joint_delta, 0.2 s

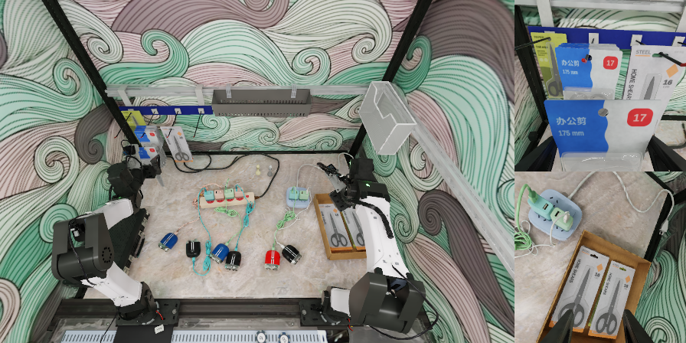R joints -11 77 72 -54 -2 -39, 330 -360 213, 52 -6 -85, 41 -86 31, 46. L joints 13 97 54 37 13 0, 504 385 237, 99 0 -11, 0 -100 3, 84. Camera -108 -69 883, 64 1 -77, 0 -100 -1

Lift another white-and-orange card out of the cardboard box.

R445570554397485548501 L504513532523504505495
